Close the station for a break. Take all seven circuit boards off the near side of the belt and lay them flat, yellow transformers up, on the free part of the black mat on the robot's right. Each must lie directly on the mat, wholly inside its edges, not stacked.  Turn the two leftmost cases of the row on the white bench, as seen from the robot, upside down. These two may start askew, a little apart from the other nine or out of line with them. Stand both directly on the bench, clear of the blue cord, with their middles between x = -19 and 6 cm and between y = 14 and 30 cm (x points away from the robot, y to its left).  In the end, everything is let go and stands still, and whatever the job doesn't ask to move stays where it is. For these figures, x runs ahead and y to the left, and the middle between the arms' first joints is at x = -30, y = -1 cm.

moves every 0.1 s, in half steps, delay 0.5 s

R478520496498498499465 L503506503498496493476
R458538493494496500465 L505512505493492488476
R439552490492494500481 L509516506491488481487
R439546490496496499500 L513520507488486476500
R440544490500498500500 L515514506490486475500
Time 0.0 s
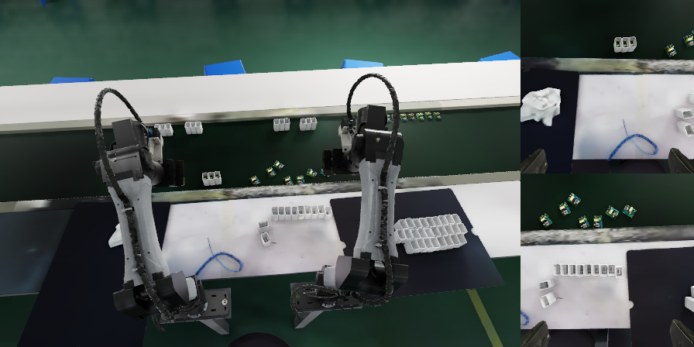C556 R555663361494590544600503507093 L434662352499588547599496509093

R442544493500498500500 L515510504490484475500
R443544495500500500500 L515508504490484475500
R442546499500500500500 L515508504490484475500
R443546497500500500500 L515508504490484475500
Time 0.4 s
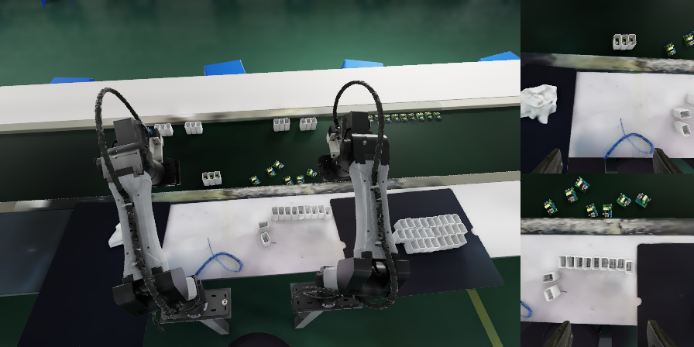C556 R547671360492592537599504512058 L434664353501590543599493512070

R443546497500500500500 L514508504490482475500
R443546497500500500500 L514508504490482475500
R442550499498500499500 L515508504489482472500
R442556501498500501500 L515508504489484472500
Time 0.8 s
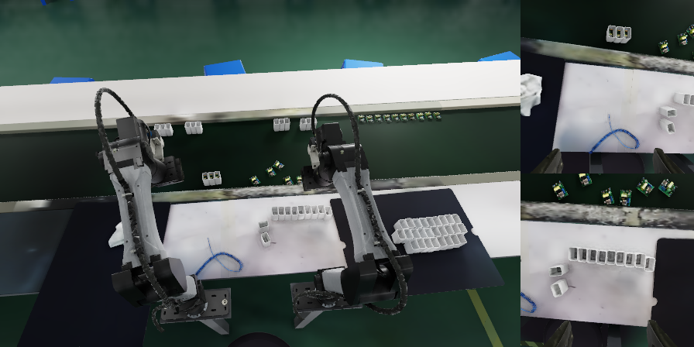C556 R537681357490594532598504517058 L436667354508592538597484519070

R442560501496498501500 L515508504489484472500
R442562501496498501500 L515508504488484474500
R442560501496498501500 L515508504490484475500
R442562501496498501500 L515506504490484475500
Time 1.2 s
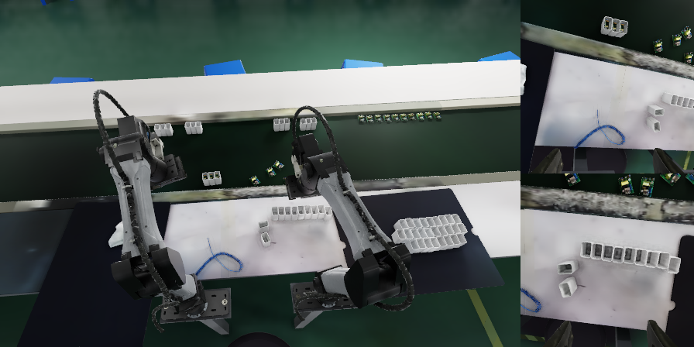C556 R527690355489595529598505521058 L437670355515593534593475528070

R442564499496498501500 L514506502490484477500
R444566500496498501500 L514506502490486477500
R446566500496498501500 L514506502489488479500
R452562502496498501500 L515506500489488479500
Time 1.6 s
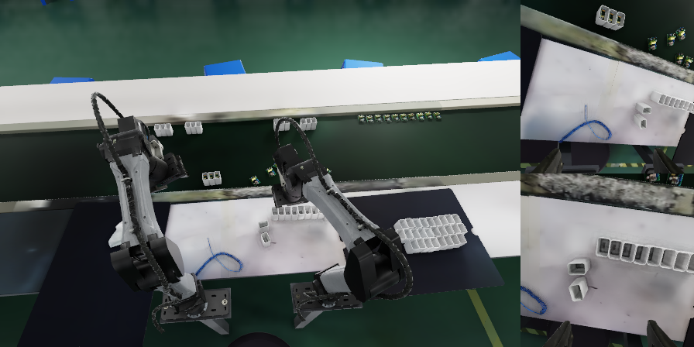C556 R517700354488596524597506524058 L439673357522593530587467536070

R458558501496498501500 L513506499491488481500
R470536503 L511502497494492484500
R477532500498498501500 L511502497494492484500
R480530499 L511506497491492485500
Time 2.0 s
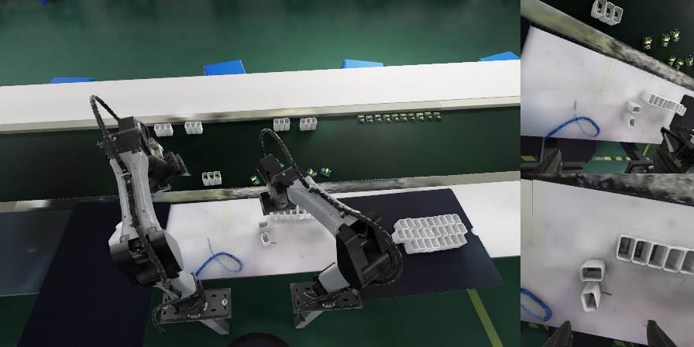C556 R508711352488597519596506527058 L440674358529592528582462543070

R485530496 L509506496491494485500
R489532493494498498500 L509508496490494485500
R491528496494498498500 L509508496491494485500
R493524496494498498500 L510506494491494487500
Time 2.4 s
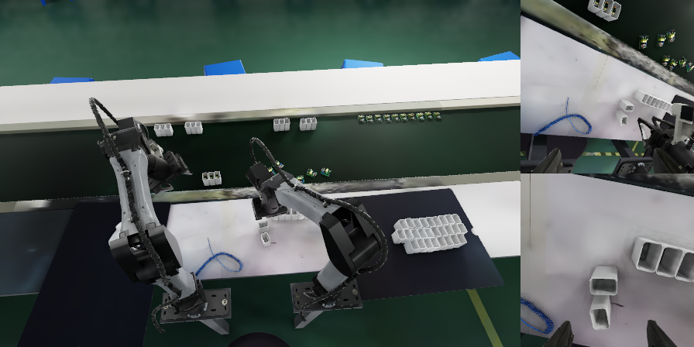C556 R503719352489598516596506528058 L441675358533591527578458547070

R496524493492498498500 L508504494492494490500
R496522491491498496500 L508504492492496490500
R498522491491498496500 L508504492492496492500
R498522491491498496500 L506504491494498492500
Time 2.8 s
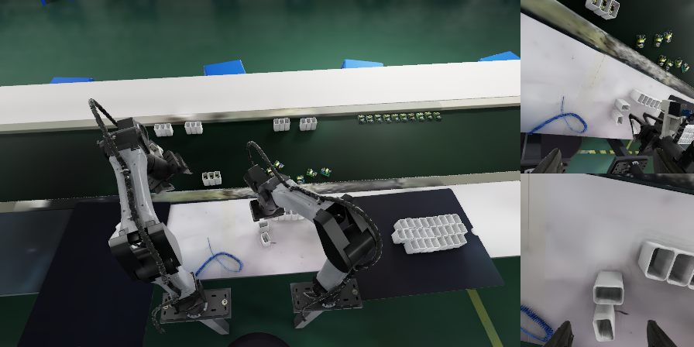C556 R501723352488598516596506529058 L441676359535590526575456549070

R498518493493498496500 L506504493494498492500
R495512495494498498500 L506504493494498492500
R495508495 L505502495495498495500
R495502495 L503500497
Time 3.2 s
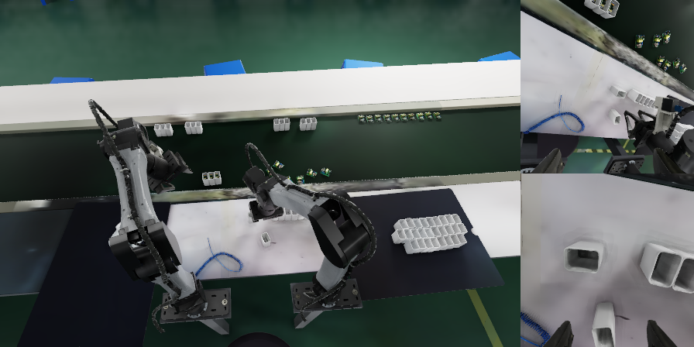C556 R501727353490599514596506529058 L442676359536589526574455550070

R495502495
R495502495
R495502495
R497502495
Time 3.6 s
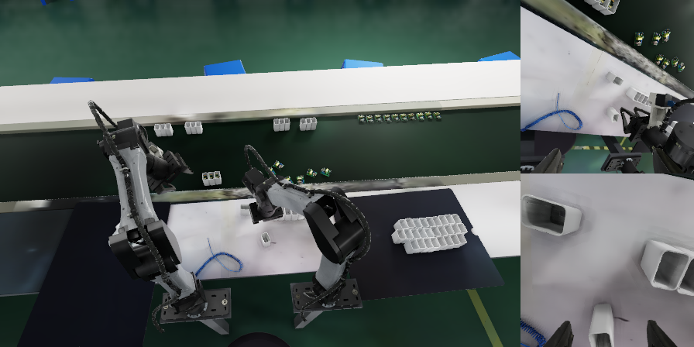C556 R501729352492599512596504529058 L442676359539589525572454552070

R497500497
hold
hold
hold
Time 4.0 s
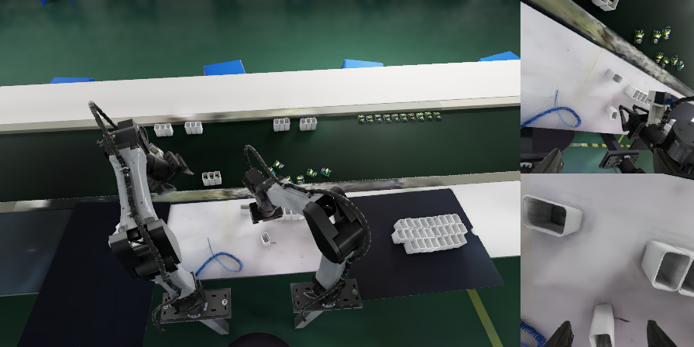C556 R501729352492599511596505529058 L442676359540589524571454553070

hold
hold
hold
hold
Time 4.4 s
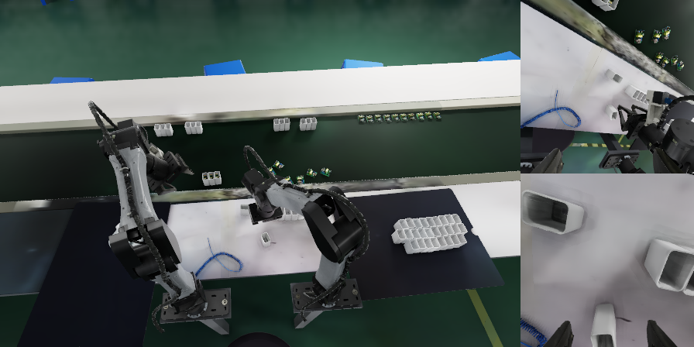C556 R501730352491599510596505529058 L442676359540589524571454553070

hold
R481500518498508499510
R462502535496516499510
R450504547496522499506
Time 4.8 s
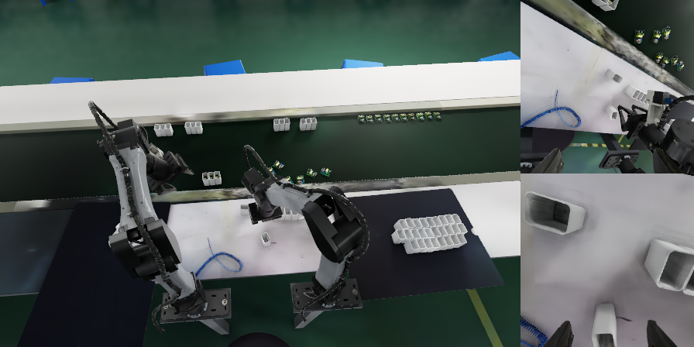C556 R500730352491599510595505529058 L442676359540589524571454553070

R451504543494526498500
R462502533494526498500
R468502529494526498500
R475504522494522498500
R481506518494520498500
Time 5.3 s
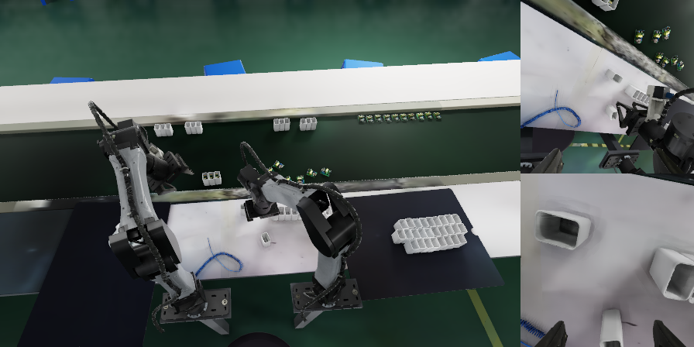C556 R496730356492599509596505526067 L442676359540589524571454553070

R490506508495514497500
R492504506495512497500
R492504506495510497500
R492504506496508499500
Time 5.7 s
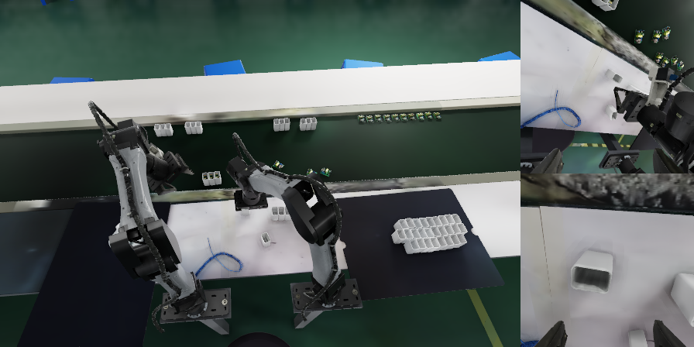C556 R488730363492599509599507515067 L442676359540589524571454553070

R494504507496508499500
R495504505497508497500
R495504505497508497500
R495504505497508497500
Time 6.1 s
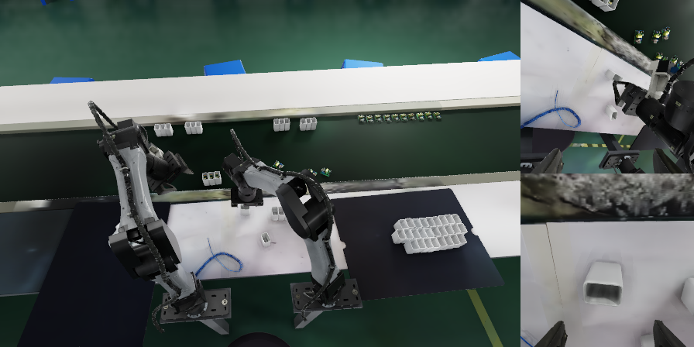C556 R485730366493599508599506508067 L442676359540589524571454553070

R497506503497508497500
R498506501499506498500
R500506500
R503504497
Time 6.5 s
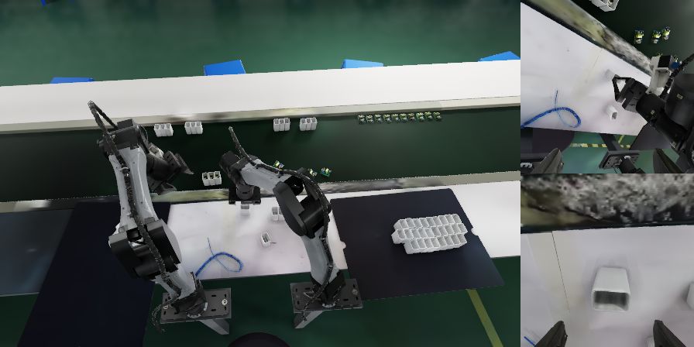C556 R483730368493599507600507505067 L442676359540589524571454553070

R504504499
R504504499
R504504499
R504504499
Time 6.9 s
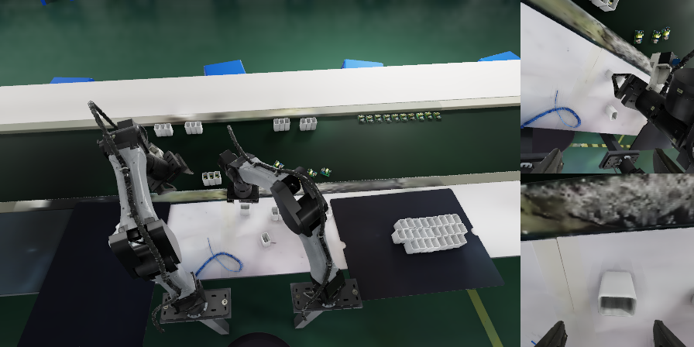C556 R481730369493600507600506502067 L442676359540589524571454553070

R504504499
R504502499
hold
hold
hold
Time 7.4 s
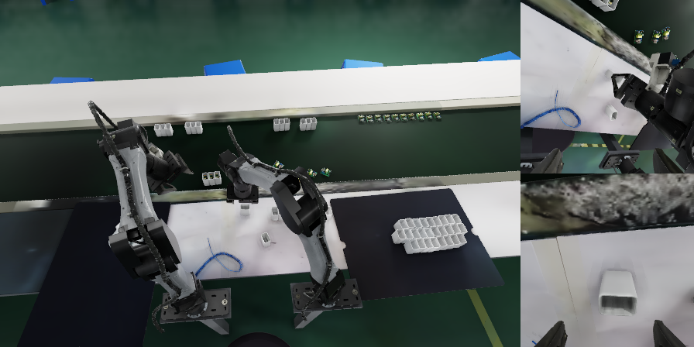C556 R481730368494600507600506502067 L442676359540589524571454553070

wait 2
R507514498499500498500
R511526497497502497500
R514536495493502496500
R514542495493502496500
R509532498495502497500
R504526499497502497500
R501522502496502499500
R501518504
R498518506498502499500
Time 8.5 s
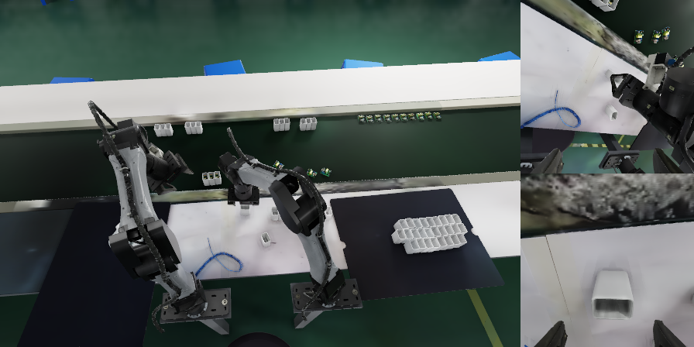C556 R483733367496600504600504501067 L442676359540589524571454553070

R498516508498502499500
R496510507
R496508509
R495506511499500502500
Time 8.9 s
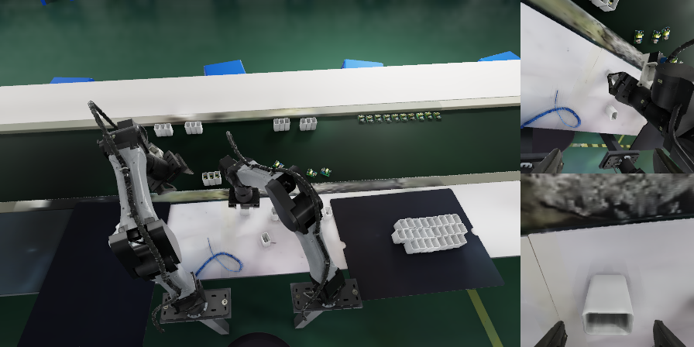C556 R483737367499600502600501501067 L442676359540589524571454553070

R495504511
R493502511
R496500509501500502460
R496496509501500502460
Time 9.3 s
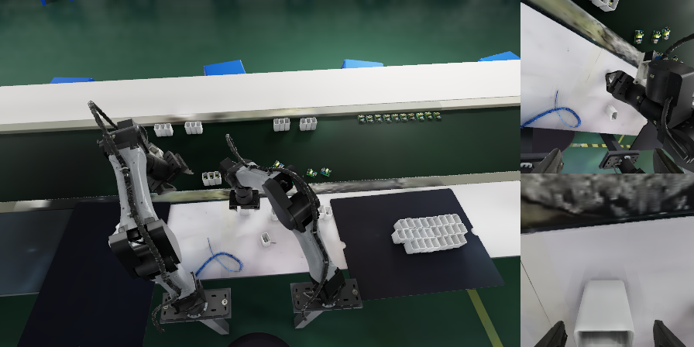C556 R484740366500600499600500501067 L442676359539589524571454553070

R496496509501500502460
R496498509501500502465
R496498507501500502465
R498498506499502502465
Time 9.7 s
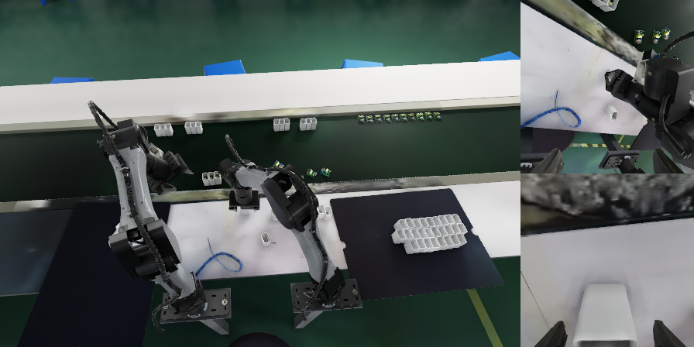C556 R484741366501600499600499501058 L442676359539589524571454553070

R499500504
hold
hold
hold
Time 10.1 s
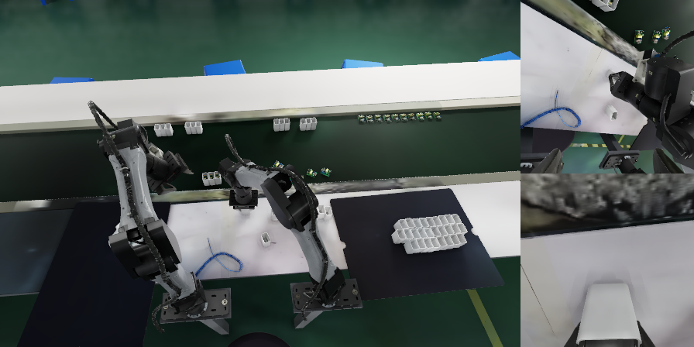C556 R483741367501600499600499501035 L442676359539589524571454553070

R499470498505500505490 L517516505494494490491
R498440499511500511490 L535532509491488481491
R500434500511500511490 L539534510489488479495
R498420501517496523490 L552542514487486472500
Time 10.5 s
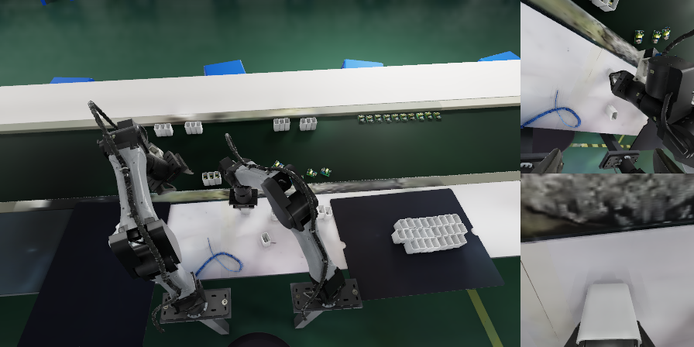C556 R483741367500600500600500500035 L442676359539589524571454553070

R496422501520494534490 L561542520486482467500
R499434498518490542490 L571554523484478460500
R493442502520486549490 L574556526482476458500
R485446510523484556490 L573554530482476458500
R480448511524482558490 L574552532483474456500
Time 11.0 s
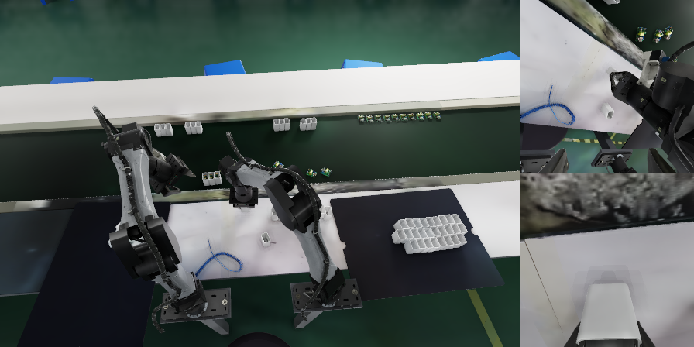C556 R483737368497600502600503500035 L445680359543588522565453559061

R476444512525480560490 L575550530483474456500
R474440514527478561490 L575548528483474456500
R474438514527478561490 L577546531483474456500
R476436512529478562490 L579544531483474454500
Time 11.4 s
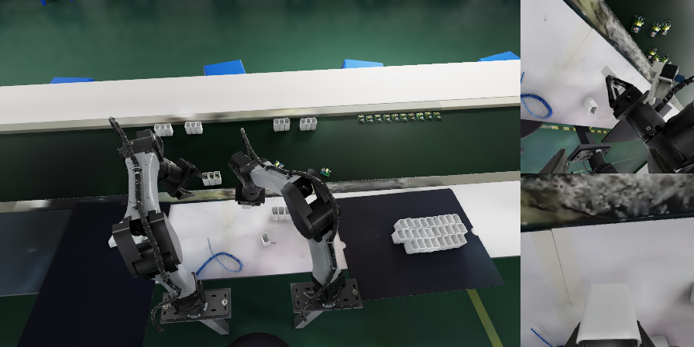C556 R486729366481598508598519502035 L453688361554582519551450570061

R478434513529476563490 L577540531483476456500
R479432511531476564490 L573536530485476457500
R479428511533476564490 L567528528485478461500
R480426507533476563490 L562524525487480463500
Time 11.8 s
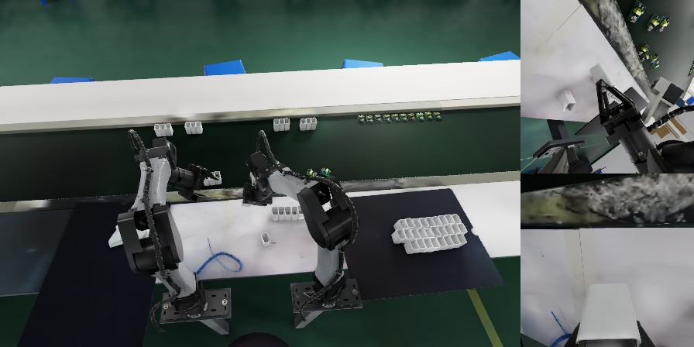C556 R487726367457590512590542508035 L463696364565573520533450580061

R482424506535476563490 L554520523491486471500
R486422507535476563490 L549516519495492478500
R485430502530480549490 L536510512498496483500
R485432500531480547490 L533508507499498487500
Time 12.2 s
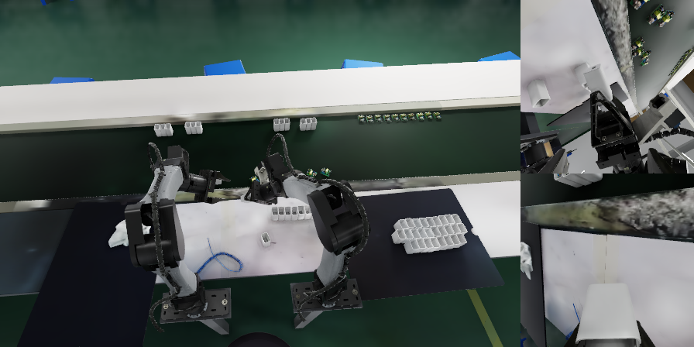C556 R488722368435575515576563515035 L472704367574563522514454588061

R488440497529480547490 L531512502499500489500
R493450494522482541490 L530512497496502491500
R493462494517486529490 L528514497498504493500
R490468491513488520490 L528516497498504493500
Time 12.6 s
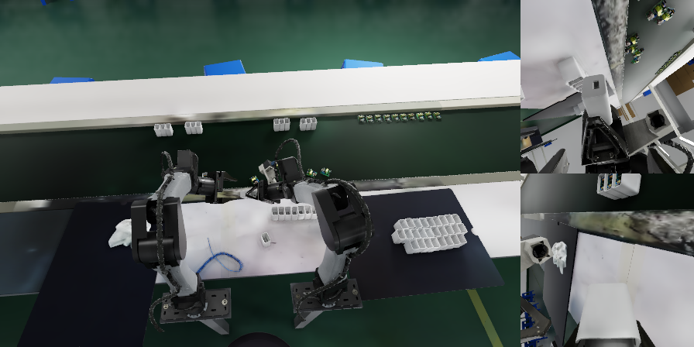C556 R488718370418554516557579524035 L479707371579556525502457590061

R490474489513490514490 L524514494497504495500
R495484488508494508490 L525516492495504495500
R497490489506494508490 L525518492495502495500
R497490489505494505490 L521518491497502495500
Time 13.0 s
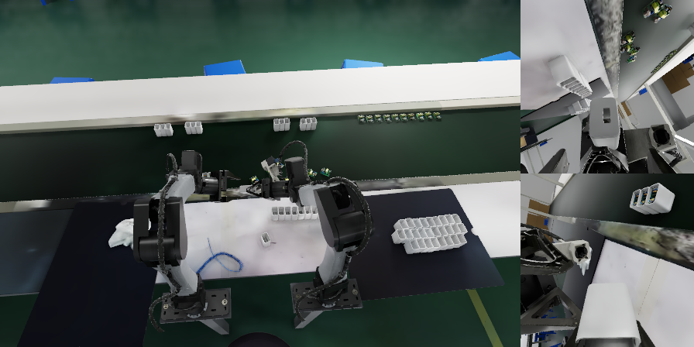C556 R488712371409537516540585534035 L481708373579555527499456590061

R496490491505496505490 L517516490497504497500
R497492495505498503490 L513512491497504497460
R499494496 L511510490497504497460
R498494499 L511508490499504498460
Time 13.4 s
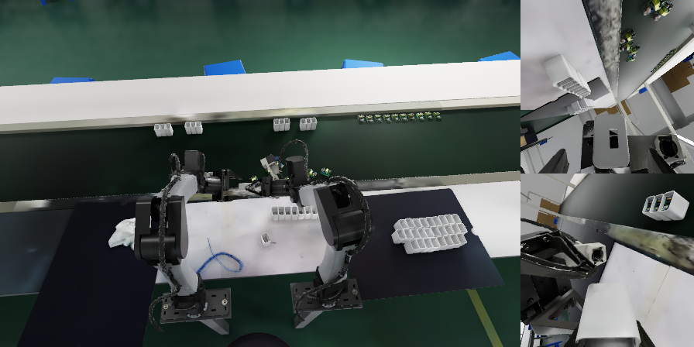C556 R487710371406532515535586538035 L483709373580554527499456590061

R498494499 L512508493499504498476
R498494499 L510508492499504498477
R500494500 L510508492499502498477
R499492502 L508506492499502498477
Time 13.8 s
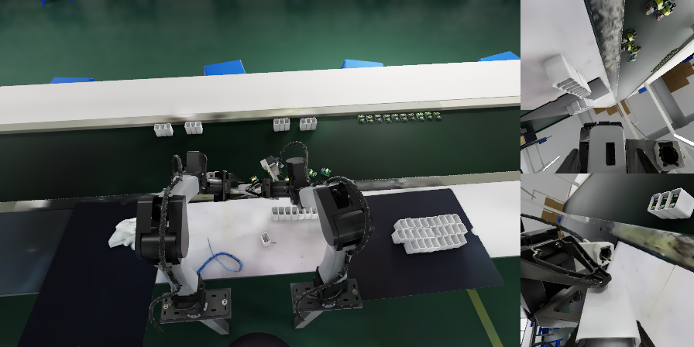C556 R487710370406530514533586539035 L484710373580554527499457590033

R499492502 L508504494
R497490503 L506502493
R497490503 L506502493
R497490503 L504502493
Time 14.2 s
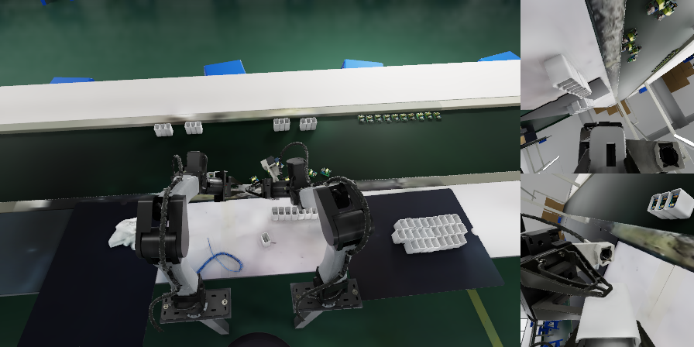C556 R487710370406530514533586539035 L485710373580554526499457590023

R497490503 L504502493
R497490503 L504502493
R497490503 L504502493
R497490503 L504502493
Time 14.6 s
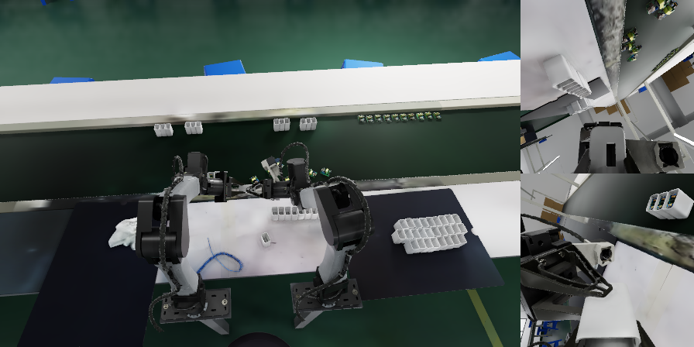C556 R488710370406530515533585540035 L485710373580553527499457590023

R497490503502500501522 L504502493
R497490503501500502522 L504502493
R497492503502500501520 L504502493
R500508500 L495496503
R501510498 L490498506
R501510498 L490498506
R501510498 L493498504
R524498494502498494500 L473500507503500511490
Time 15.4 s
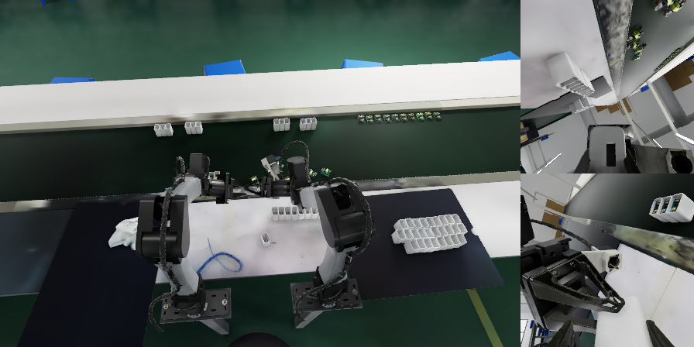C556 R487708370405529515533586539055 L487711372581553525500458591023

R546486491499498489500 L451502512507500520490
R559482478498500475500 L434502516512502534490
R567486466498500462500 L428506514517504546490
R555510440492500450500 L431512504517506554490
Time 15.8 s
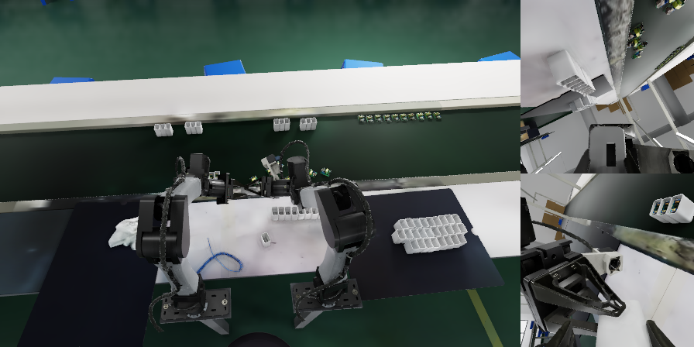C556 R487708370405529515533586540056 L487711371582553524500458591023

R549542424487502441500 L430514498516506556490
R544566412482504435500 L427510495518504558490
R538570411482506433500 L424500497522504559490
R536568412484506434500 L422494498525504560490
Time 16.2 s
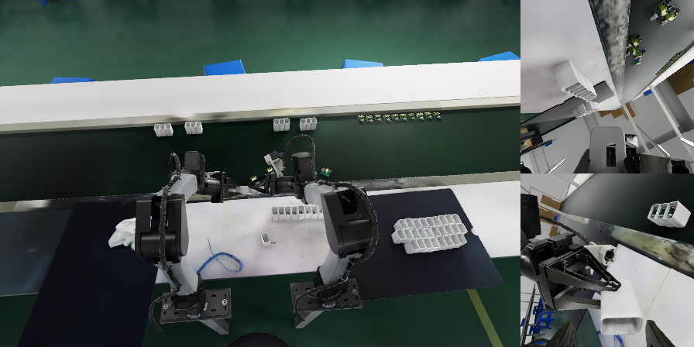C556 R492703371407533516536582545056 L481711372577558525504456590023

R539570415487508432500 L421498494523504560490
R544580419487510430500 L420506489521504561490
R548588420485510430500 L421510487519504561490
R552594427485514430500 L420508491521504561490
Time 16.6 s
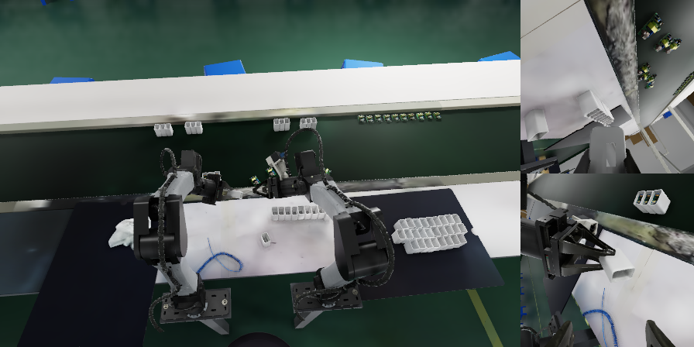C556 R496701363416552516553570549056 L473716371563574525518455588023

R555594434488516429500 L419504495523504562490
R554596444489516431500 L417500501525504562490
R555596455493518432500 L417498503527504563490
R558592470494518436500 L418498505527504563490
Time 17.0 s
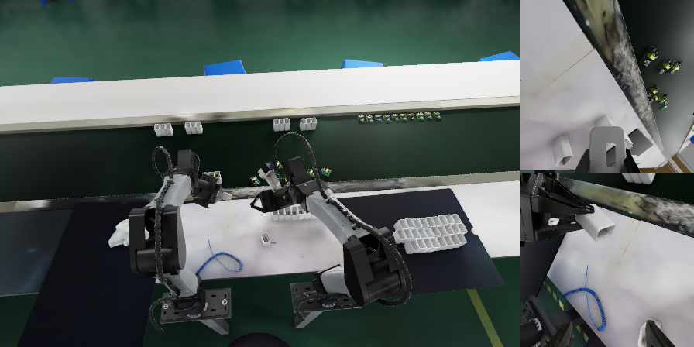C556 R496704352432571517568552552056 L464716369543585530533454582023

R556592477493518440500 L417496507529504563490
R555584486491516448500 L418496512529504563490
R553574487491514456500 L418494513531502564490
R548562490489514464500 L421494516531502564490
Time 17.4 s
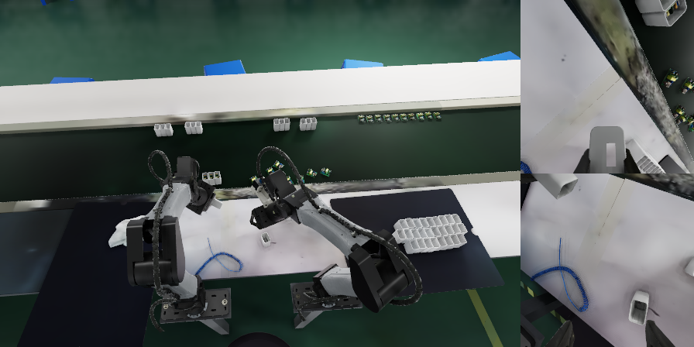C556 R497712342453587516578533553056 L455720365523591534548459578023

R544554489490512468500 L423492519533504564490
R538548489489510472500 L428494522535504565490
R536540489490508477500 L429494525535504565490
R533530492491508479500 L437494529536504565490
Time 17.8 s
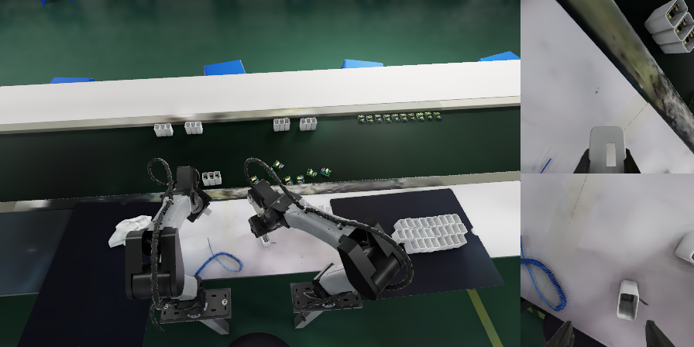C556 R498722340472595516585516551056 L446724361501592539560468573023

R531522494494508482500 L441494534538502566490
R529518493496508484500 L451496537537502562490
R531518492496508484500 L459490539537500557490
R531518492496506484500 L466468543536496543490
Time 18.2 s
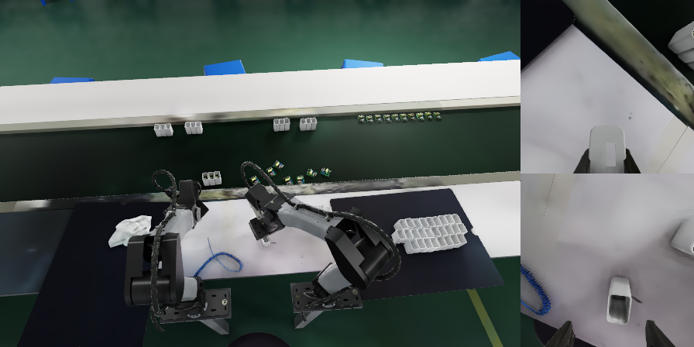C556 R500727339481597513587510549056 L437731358480587545571481568023

R529518491496506484500 L473466538533494531490
R527516491493506486500 L478474527525494521490
R523514490495504488500 L481478524523494516490
R517510492496502493500 L485482519519494513490
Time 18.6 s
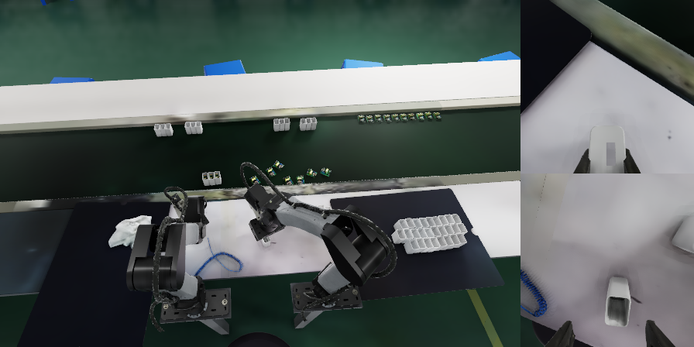C556 R500728339482598512587510548056 L432739356462576552578496562023

R510504494 L486488513516494510490
R507504496 L489490510513494507490
R505504497 L490496506511494507490
R503504497 L491500502509494506490
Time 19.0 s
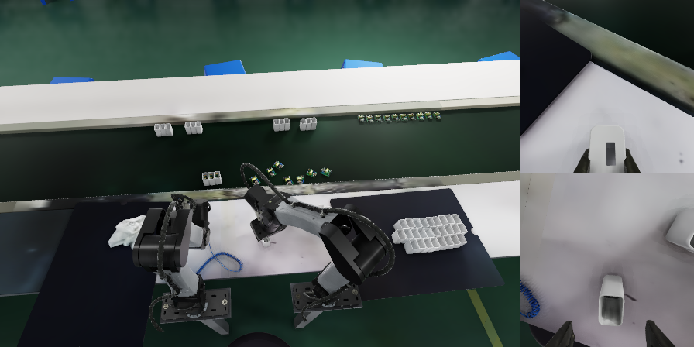C556 R502730339487598512588506547056 L430740360454567559579501561023

R501504496 L492500500507496506490
L493500496503496505490
L493500494
L493500494
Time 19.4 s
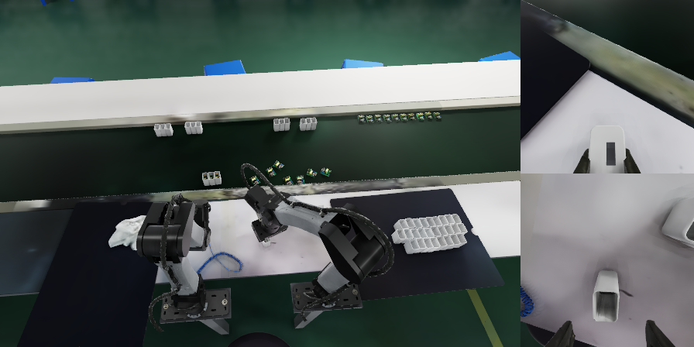C556 R504730339489599511589505546056 L429741362452563562579500561023

L493500494
L493500494
L496500493
L496500493
